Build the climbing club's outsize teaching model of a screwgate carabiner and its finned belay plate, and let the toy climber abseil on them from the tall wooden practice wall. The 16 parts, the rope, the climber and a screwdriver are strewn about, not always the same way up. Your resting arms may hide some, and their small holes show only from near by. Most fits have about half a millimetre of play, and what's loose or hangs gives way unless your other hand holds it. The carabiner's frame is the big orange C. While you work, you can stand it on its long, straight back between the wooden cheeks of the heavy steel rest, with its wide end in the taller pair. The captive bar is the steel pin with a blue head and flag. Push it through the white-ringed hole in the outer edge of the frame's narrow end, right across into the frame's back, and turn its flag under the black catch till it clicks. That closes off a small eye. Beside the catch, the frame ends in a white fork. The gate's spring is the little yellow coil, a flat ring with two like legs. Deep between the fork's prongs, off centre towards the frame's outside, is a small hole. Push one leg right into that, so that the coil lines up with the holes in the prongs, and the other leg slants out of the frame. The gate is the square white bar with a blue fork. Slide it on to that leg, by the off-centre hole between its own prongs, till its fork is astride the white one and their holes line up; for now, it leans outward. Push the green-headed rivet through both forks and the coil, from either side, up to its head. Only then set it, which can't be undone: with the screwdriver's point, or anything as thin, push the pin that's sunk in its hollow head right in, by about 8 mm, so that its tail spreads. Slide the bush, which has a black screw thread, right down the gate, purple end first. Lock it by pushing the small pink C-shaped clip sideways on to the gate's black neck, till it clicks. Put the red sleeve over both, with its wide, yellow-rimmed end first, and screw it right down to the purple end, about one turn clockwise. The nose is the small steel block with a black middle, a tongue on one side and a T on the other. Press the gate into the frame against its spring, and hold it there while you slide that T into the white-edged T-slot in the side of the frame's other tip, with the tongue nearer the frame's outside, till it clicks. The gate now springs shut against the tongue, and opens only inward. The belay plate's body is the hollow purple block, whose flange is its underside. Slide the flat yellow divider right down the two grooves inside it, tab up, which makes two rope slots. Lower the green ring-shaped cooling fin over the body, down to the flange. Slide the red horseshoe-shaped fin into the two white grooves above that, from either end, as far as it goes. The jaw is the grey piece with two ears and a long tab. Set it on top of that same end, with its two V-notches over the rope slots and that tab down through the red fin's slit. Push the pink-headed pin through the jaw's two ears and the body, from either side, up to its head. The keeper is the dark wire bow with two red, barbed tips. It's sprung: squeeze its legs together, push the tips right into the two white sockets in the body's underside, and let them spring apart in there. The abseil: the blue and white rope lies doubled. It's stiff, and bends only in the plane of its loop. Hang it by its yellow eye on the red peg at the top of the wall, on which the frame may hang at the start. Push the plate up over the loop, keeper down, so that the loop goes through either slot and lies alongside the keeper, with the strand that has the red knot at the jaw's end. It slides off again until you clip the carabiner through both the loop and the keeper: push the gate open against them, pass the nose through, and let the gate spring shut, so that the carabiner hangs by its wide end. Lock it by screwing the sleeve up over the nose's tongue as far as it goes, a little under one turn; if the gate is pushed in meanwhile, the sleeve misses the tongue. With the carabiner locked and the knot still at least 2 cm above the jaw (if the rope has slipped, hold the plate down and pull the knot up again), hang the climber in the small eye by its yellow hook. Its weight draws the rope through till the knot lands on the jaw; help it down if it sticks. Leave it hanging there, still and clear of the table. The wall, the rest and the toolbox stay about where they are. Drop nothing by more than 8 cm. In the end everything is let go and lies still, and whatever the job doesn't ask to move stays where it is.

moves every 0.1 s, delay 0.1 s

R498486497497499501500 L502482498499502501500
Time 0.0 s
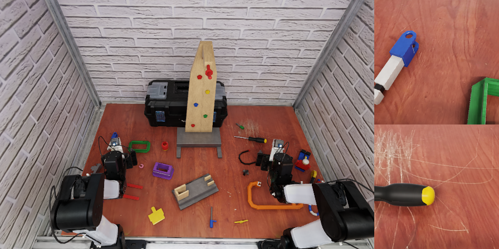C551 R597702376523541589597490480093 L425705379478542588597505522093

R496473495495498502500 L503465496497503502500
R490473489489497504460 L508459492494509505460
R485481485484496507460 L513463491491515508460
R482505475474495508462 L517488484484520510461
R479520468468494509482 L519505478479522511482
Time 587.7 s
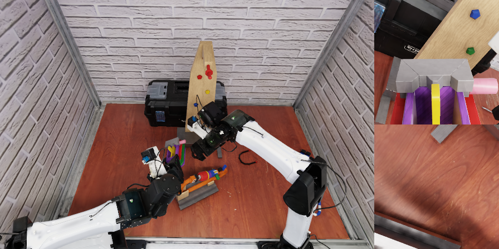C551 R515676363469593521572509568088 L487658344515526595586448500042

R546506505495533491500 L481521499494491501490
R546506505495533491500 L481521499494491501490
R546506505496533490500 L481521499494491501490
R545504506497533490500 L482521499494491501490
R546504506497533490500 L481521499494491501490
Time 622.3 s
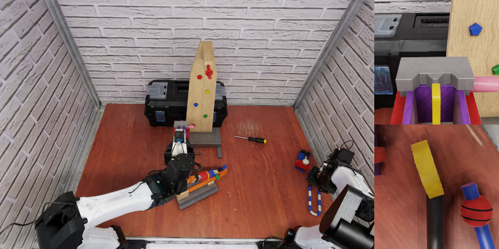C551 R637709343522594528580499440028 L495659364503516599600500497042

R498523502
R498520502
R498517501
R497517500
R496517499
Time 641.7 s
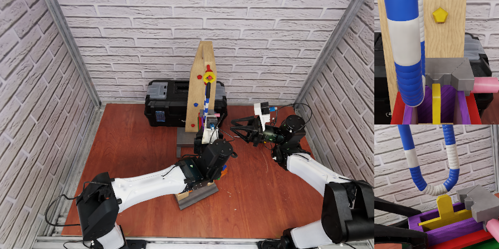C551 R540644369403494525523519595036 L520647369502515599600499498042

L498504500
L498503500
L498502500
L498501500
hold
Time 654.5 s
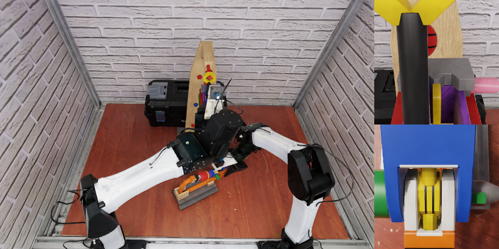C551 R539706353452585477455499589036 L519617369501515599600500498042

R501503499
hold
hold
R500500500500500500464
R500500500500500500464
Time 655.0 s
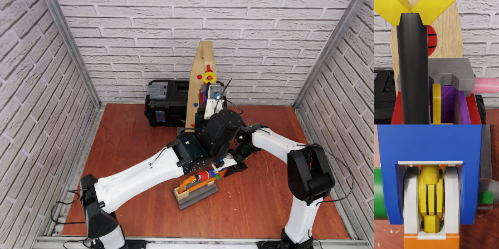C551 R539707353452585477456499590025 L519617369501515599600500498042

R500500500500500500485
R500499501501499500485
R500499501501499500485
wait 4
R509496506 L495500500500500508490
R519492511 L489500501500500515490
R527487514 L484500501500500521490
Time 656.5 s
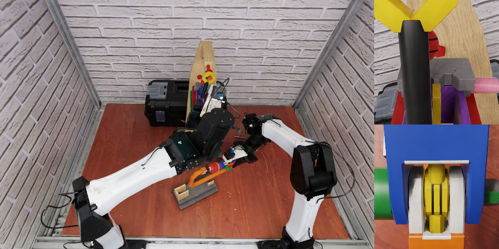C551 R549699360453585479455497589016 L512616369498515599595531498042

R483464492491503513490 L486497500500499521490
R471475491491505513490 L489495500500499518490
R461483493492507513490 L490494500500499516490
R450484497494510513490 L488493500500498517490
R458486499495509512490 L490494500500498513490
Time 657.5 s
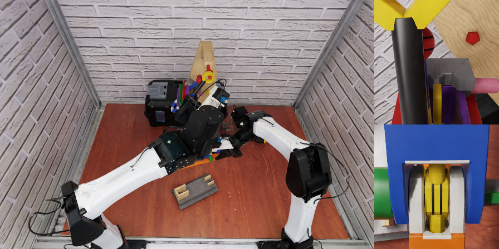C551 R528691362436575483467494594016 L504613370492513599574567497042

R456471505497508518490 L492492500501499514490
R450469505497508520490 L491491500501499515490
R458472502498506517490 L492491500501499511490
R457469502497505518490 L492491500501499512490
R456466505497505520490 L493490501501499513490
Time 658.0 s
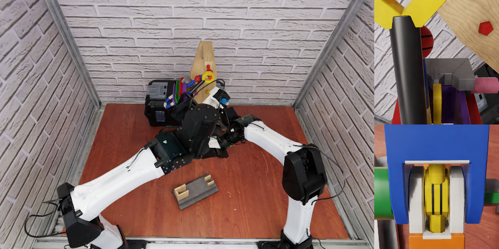C551 R514688363428568486475494597016 L501611369490511599562579497042

R450463506497506522490 L492489501501498514490
R459467503498503519490 L494491500501499511490
R458467504498503519490 L496493500501499507490
R456465507497503520490 L497495500501499503490
R450464509497503522490 L499496500
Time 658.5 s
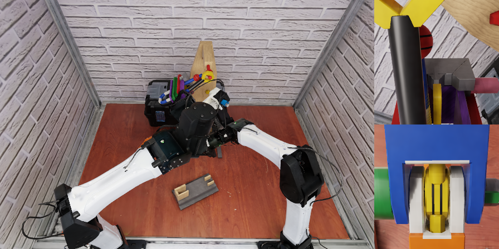C551 R501683364419557489483494598016 L499609369489509599550587498042

R459470507498501519490 L499496501
R459468509499501520490 L499497501
R458463512499502521490 L500497500
R453459514500503523490 L500497500
R449455515501503524490 L500498500
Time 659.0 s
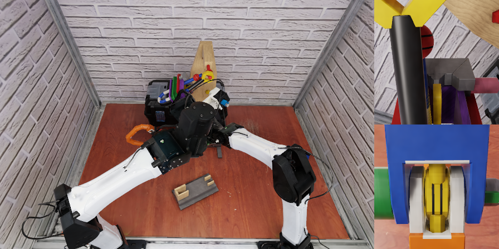C551 R488680366411545491489499599016 L499609370488509599549587498042

R448449517502503525490 L501498500
R459448517504502523490
R463443519506503524490
R465440518507503524490
R462438518507503525490
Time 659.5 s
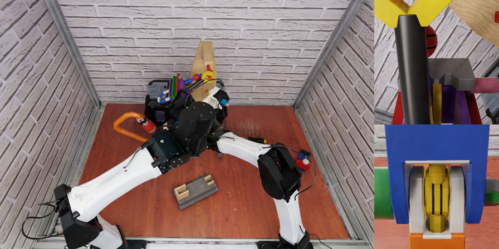C551 R473676370405530493494505600016 L499608370487508599549587499042

R461438515508504524490
R464437513508504524490
R470437512508505523490
R477440512508505521490
R491443511508505518490
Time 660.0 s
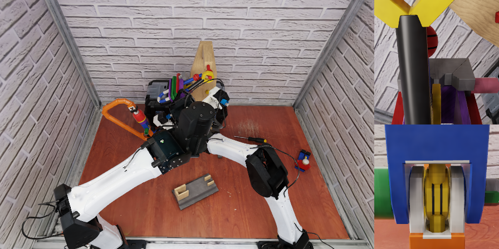C551 R460668372401515495496507600016 L499608370487508599550587499042

R500445510509505516490
R505447509509505515490
R505450509510504514490
R508452508510504513490
R510454507510504512490
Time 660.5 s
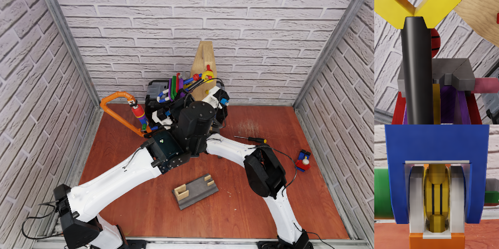C551 R459664373400509496497508600016 L499608369487508599550587499042

R513454506510504511490
R515453506510503511490
R516448505511503512490
R514442503512503513490
R511440501513502513490
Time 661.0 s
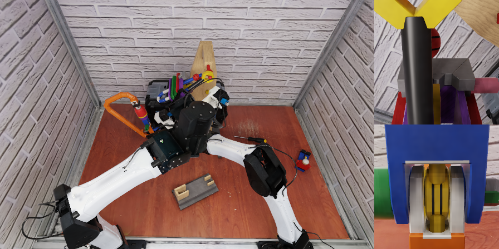C551 R461668375401510498499511599016 L499608369487508599550587499042

R508438500514502513490
R507438500514502513490
R507440500514502513490
R507441501513502513490
R506444501513502512490
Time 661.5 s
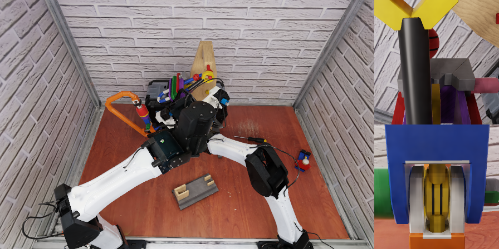C551 R462665374400509498499510600016 L499608370487508599550587499042

R505455501511502511490
R503472503508502508490
R500489504504501504490
R498501504
R498506503
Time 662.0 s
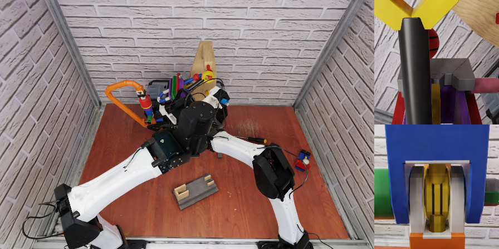C551 R464650374400498499499498600016 L499608370487508599550587499042

R498507503
R498508502
R498508502
R498509502
R498509502
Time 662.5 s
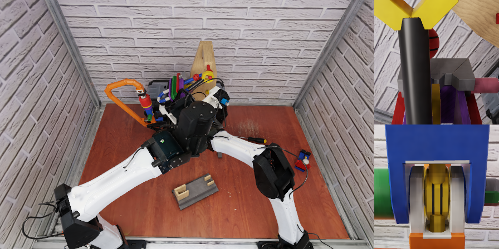C551 R464649374400497499499497600016 L499608370487508599550587499042

R498510502
R498510502
R499509501
R499506501
R500502500
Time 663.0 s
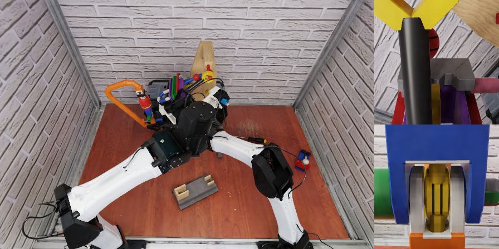C551 R463651375400499499499499600016 L499608370487508599550587499042

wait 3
R503499500
R506499501
R509499501
R511499501
R512499499
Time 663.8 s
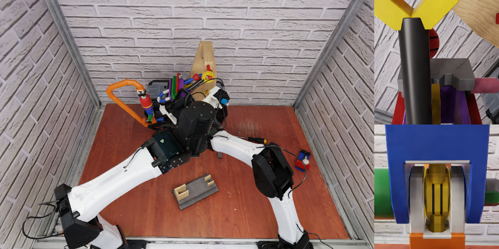C551 R464652376400499500500499600016 L499608370487508599550587499042

R512497496501500500490
R512493494
R512488493503499502490
R514482492504499503490
R515478491505499503490
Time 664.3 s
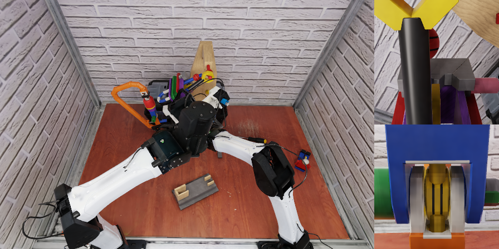C551 R467657378400502502502503600016 L499608370487508599550587499042

R516474490505498504490
R515471490506498504490
R515472489506498504490
R515474489506498504490
R515476489506498504490
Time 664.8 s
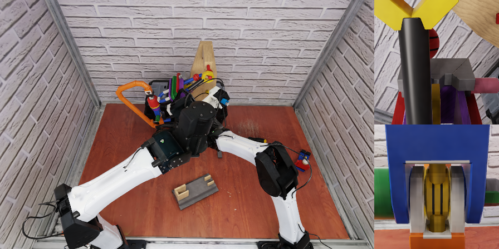C551 R471657378400502502502503600016 L499608370487508599550587499042

R515477489506498504490
R512477490505498503490
R510476490506499504490
R508475490506499504490
R508474490506499504490
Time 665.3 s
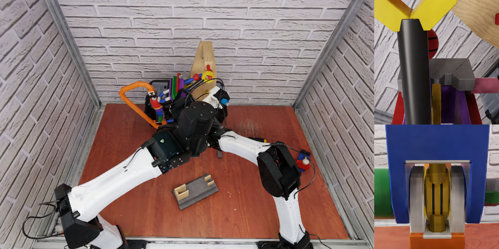C551 R473657378400503501501504600016 L499608370488508599550587499042

R508474491506499504490
R507474491506499504490
R506475492506499504490
R504478494506499504490
R503482495506499503490 L498502501
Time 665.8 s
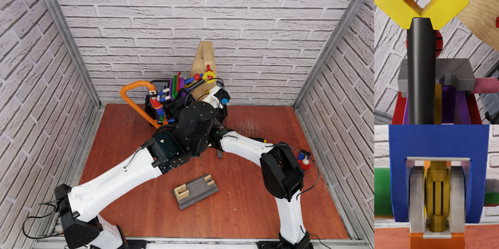C551 R474655377400502501502504600016 L499607369488508599551586499042

R502484496505499503490 L498504501
R501484496505499503490 L498504501
R501485497505499503490 L498504501
R500489498504499503490 L498504501
R500500500500500500490 L498503501
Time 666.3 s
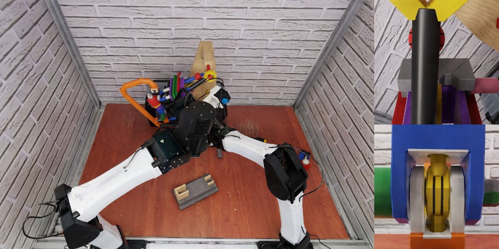C551 R475649375400499500500498600016 L499607369488508599551586499042

R500500500500500500490 L499503501
R500502501 L498503501
R500503501 L498503501
R500503501 L499502501
R499504502 L499502500
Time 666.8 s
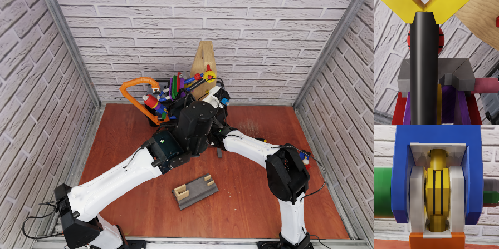C551 R476647374400497499499495600016 L499608370488508599550586499042

R499506503497501499490
R499507504497502498490
R499507504496502498490
R499507504497502498490
R499507503497501498490
R493507503495502497490
R488507504494502496490
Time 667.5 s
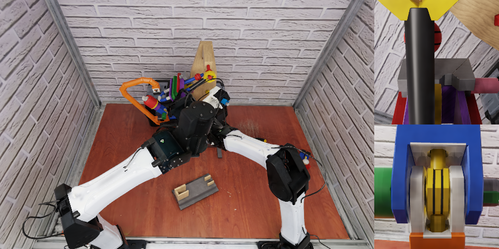C551 R476646374400497498498494600016 L499608370488508599550587499042

R484507506494503496490
R482506509496503497490
R484506510497503498490 L502500499
R484509511498503499490 L505502499
R485513512498503499490 L508503499499503501490
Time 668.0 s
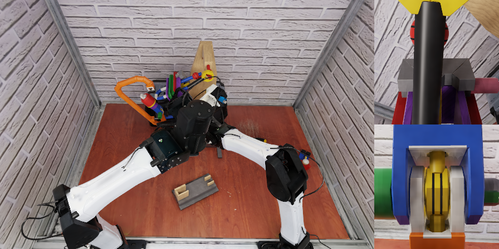C551 R473646374400500499499498600016 L497607370485507599551586502042

R484514512498503499490 L508504500499503501490
R486516510497502499490 L507503500499503501490
R489519508497502499490 L505503500
R491521507497502499490 L505502500
R491522507497502499490 L504502500
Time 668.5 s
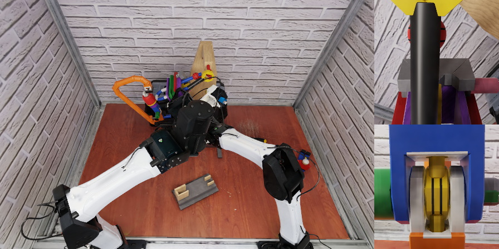C551 R471647375400500500500497600016 L497607370486508599550587501042

R492522507497501499490 L504502500
R492522507497501499490 L504502500
R492522506496501499490 L503502500
R492522506496501499490 L503502501
R492521506496501498490 L502501501
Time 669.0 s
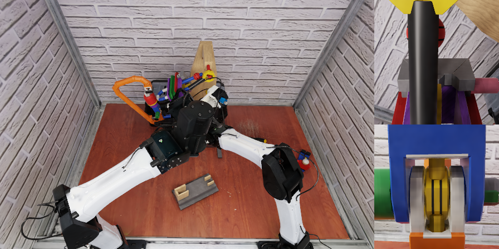C551 R471647375400499500500496600016 L498607370486508599550587500042

R492521505496501498490 L502501501
R493520504496501498490
R495516503496501498490 L499498500
R496515501495500497490 L498497500
R497514501496500497490 L497496499
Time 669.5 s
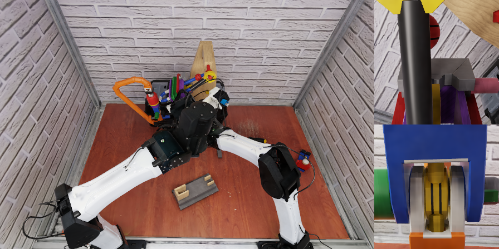C551 R469649377400498501501496600016 L499609370488509599549587498042

R499510500497499497490 L495493499
R500505499 L494492499502498499490
R500501498 L494492499502498499490
R500498498 L494492499502498498490
R500497498 L494493499502498498490
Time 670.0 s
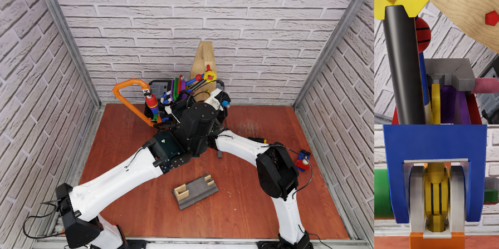C551 R469653377400501502502501600016 L500610370489510599548588497042

R500496498 L494493499502498498490
R501496499 L495493499
R500497499 L496494499
R501497499 L497495499
R501498499 L498496499
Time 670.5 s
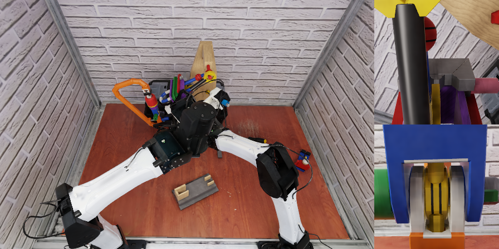C551 R469653377400501502502501600016 L499609370488509599549587498042

R501498499 L498496499
L499497499
L499497499
L499497499
L499498499
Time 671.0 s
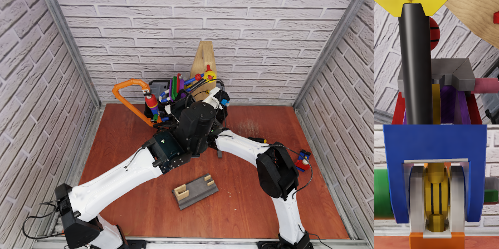C551 R469653377400501501501500600016 L499609370487508599549587499042

hold
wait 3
R505497500501500501490
R509495499501500502490
R513495499
R516495498
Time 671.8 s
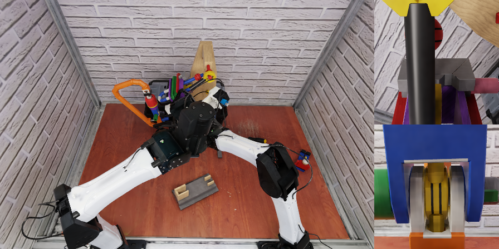C551 R469653376400501501501500600016 L499608370488508599550587499042

R518492499
R519486499502501503490
R517483497503501503490
R516482496503500503490
R516482496503500503490
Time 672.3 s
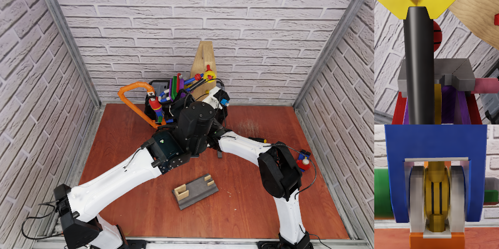C551 R473656377400502501501502600016 L499608370488508599550587499042

R517482497503500503490
R514482497503500504490
R511482498503500504490
R509483498503500504490
R508483498503500503490
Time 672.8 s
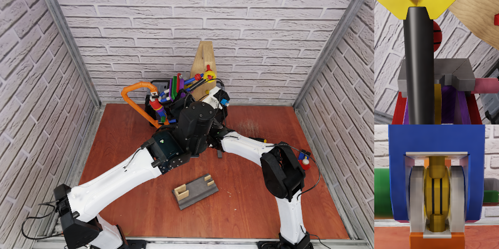C551 R475656377400502501501502600016 L499608370488508599550587499042

R508483498503500503490
R508483498503501503490
R508484498503501503490
R506486499503500503490
R503490500503500502490
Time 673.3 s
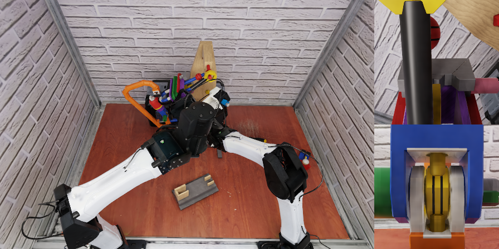C551 R477653376400500501501501600016 L499608369488508599550587499042

R500496499
R499498499
R499498499
R499498499
R499498499
R499498499
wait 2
R504499500
R509499501
R512501500
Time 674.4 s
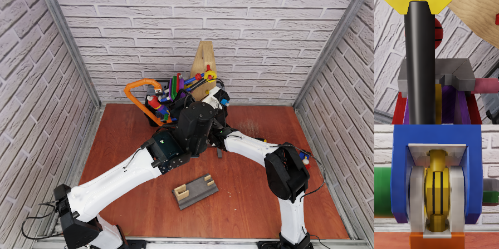C551 R478652376400499501501500600016 L499608369488508599550587499042

R514502500
R514506500
R511509500
R509512500
R506514499
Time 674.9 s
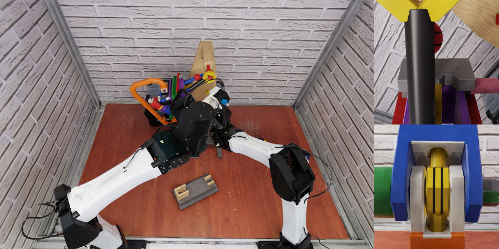C551 R482651376400498502502498600016 L499608369488508599550587499042

R506515499
R505516500
R504513500
R503511501
R502511501
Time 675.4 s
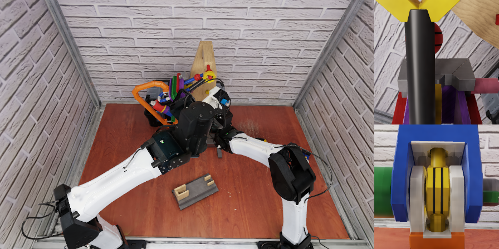C551 R484653376400498501501497600016 L499608369488508599550587499042

R502510501
R502511501
R502510501
R501509501
R500507502
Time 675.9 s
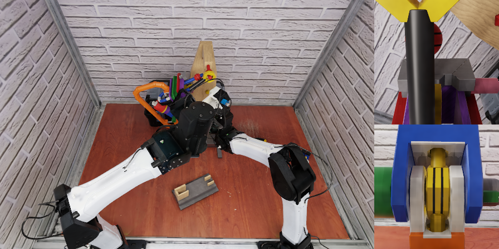C551 R484654376400498501501498600016 L499608369488508599550587499042

R499506502
R499506501
R499506501
R499505501
R499505501
R499505501
R499505501
R499505501
R499505501
R499505501
R499505501
R499505501
R499504501
R499504501
R499504501
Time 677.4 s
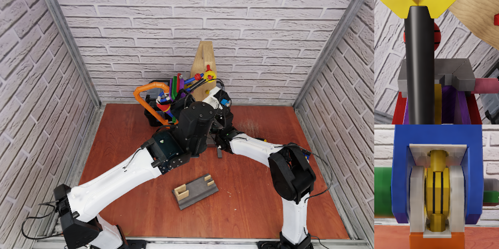C551 R485654376400498501501498600016 L499608369488508599550587499042

R499503501
R500503502
hold
R500498501
R500497500
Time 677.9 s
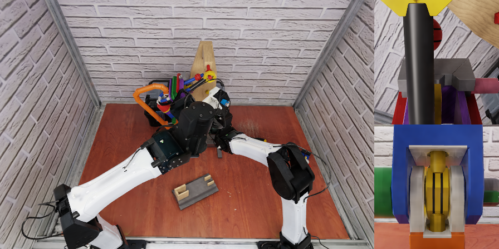C551 R484656376400499500500499600016 L499608370488508599549587499042

R500497500
R501502501
R501506501
R502508501
R502508501
R501510501
R501510501
R501512501
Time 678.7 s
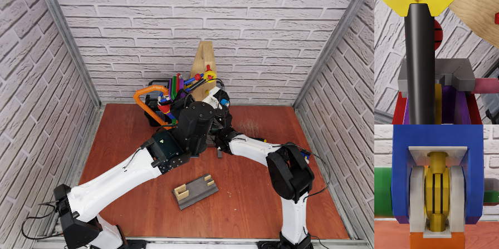C551 R484657375400499500500500600016 L499608370488508599550587499042

R501512502
R500510501 L502500500
R499508500 L503500500
R499507499 L503500500
R499506499 L503500501
